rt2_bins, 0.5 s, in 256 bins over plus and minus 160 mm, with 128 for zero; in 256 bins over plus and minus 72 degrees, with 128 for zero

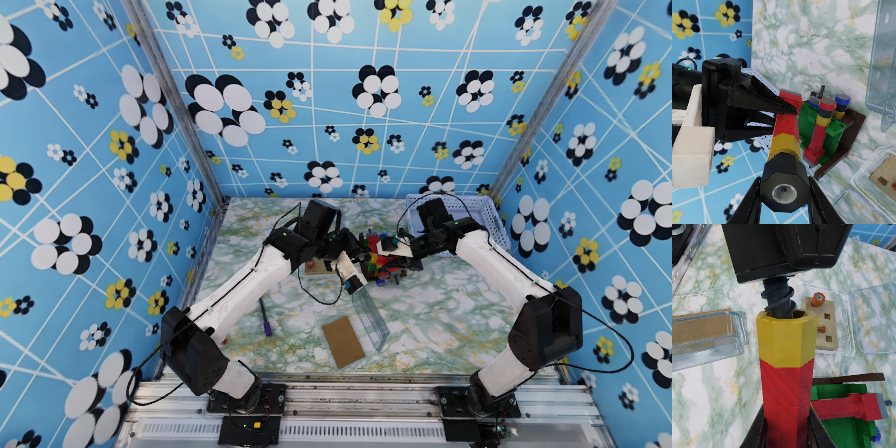R 311 -69 207, 5 73 -68, 97 13 20, 26. L 290 7 271, 25 -74 -62, -18 60 -78, 28. Camera -124 65 896, 64 1 -77, 1 -100 0

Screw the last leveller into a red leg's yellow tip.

0 128 129 128 128 128 129 255 128 128 129 128 129 127 138
